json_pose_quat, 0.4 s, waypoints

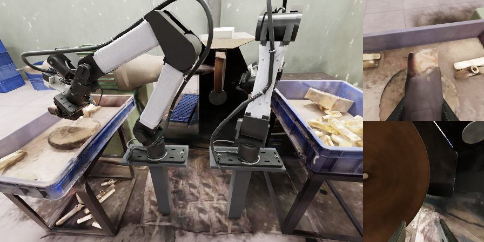R 424 -171 437, 66 66 -37, 27 -66 -70, 40. L 52 463 495, 17 75 -64, 98 -22 0, 40. Camera -417 -8 762, 83 13 -54, 11 -99 -6
{"right": {"position": [0.424, -0.171, 0.437], "rotation": [0.412, -0.826, 0.027, -0.383], "gripper": 0.040}, "left": {"position": [0.052, 0.463, 0.495], "rotation": [0.265, -0.708, -0.565, -0.329], "gripper": 0.040}}

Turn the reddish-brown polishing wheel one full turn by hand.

{"left": {"position": [0.043, 0.454, 0.445], "rotation": [0.251, -0.703, -0.595, -0.298], "gripper": 0.000}}
